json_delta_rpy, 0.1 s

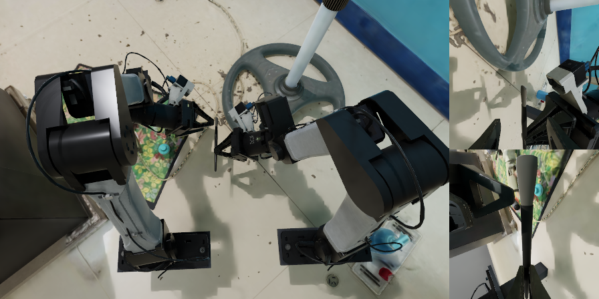R 241 53 170, 1 84 -55, -2 -55 -84, 7. L 309 88 186, 0 -84 -55, -4 -55 84, 51. Camera 52 53 846, 27 -2 -96, -4 -100 1

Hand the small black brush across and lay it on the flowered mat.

{"right": {"grip": 0.00}, "left": {"position": {"x": -0.4, "y": -3.5, "z": -2.2}, "grip": 0.56}}
